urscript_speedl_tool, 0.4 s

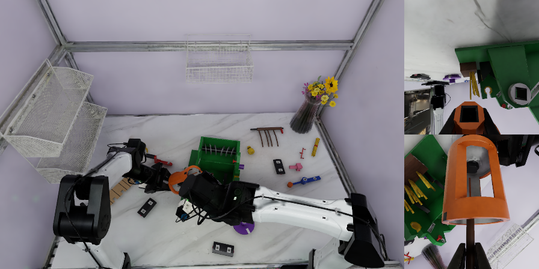R 6 653 363, -20 59 78, -65 -67 34, 9. L -103 777 403, 77 64 -2, 13 -12 98, 26. Camera 878, 0 77 64, 100 0 0

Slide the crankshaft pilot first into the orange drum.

speedl(in_tool([0.008, -0.002, 0.006, 0.00, 0.00, 0.00]), a=5) # right
rq_move(255) # right
speedl(in_tool([0.000, -0.001, 0.001, 0.00, 0.00, 0.00]), a=5) # left
rq_move(255) # left
